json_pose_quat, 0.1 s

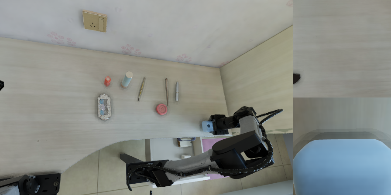R 196 -600 31, -3 -9 -100, -100 4 3, 61. L 279 269 309, 47 -2 -88, -4 -100 1, 93. Camera 146 8 705, 27 -32 -91, -4 -95 32
{"right": {"position": [0.196, -0.600, 0.031], "rotation": [0.045, 0.693, -0.719, 0.022], "gripper": 0.061}, "left": {"position": [0.279, 0.269, 0.309], "rotation": [0.008, 0.970, -0.017, 0.243], "gripper": 0.093}}

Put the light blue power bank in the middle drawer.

{"right": {"position": [0.183, -0.584, 0.099], "rotation": [0.050, 0.692, -0.719, 0.040], "gripper": 0.038}}
